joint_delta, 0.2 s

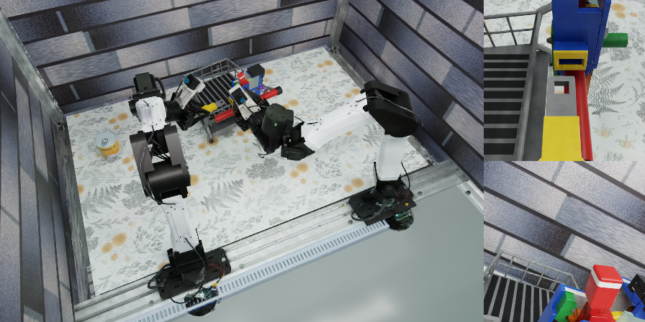R joints 62 102 57 53 58 -34, 339 26 264, 100 7 6, 3 -90 44, 39. L joints -5 102 81 -41 59 59, 386 128 197, 17 -87 -46, -98 -18 -2, 29. Camera -344 303 955, 55 -22 -81, -38 -92 0

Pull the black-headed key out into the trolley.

R535424437454531541521 L512579610456468513490
